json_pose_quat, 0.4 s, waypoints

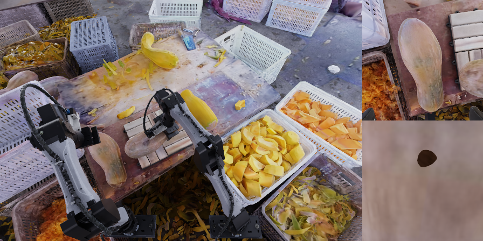R 388 91 137, -3 30 -95, 76 63 17, 81. L 257 367 294, 40 15 -91, 35 -94 0, 93. Camera -80 -22 927, 56 3 -83, 1 -100 -3
{"right": {"position": [0.388, 0.091, 0.137], "rotation": [0.079, -0.411, -0.899, -0.131], "gripper": 0.081}, "left": {"position": [0.257, 0.367, 0.294], "rotation": [0.038, -0.961, -0.171, -0.214], "gripper": 0.093}}

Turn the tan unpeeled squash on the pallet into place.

{"right": {"position": [0.388, 0.101, 0.112], "rotation": [0.143, -0.404, -0.891, -0.150], "gripper": 0.055}, "left": {"position": [0.257, 0.367, 0.295], "rotation": [0.037, -0.961, -0.171, -0.215]}}
